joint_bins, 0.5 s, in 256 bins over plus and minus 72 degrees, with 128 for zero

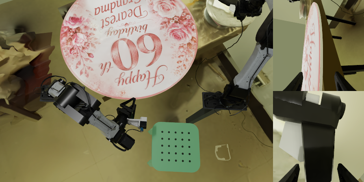R joints -12 119 97 -53 0 -13, 450 -496 330, 25 -4 -97, 0 -100 4, 65. L joints -123 129 65 -41 -76 -28, -34 46 266, 85 -47 -23, -30 -6 -95, 55. Camera -259 25 1187, 30 1 -95, 5 -100 0

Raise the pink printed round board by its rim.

131 113 129 114 127 130 179 128 128 128 128 128 128 147
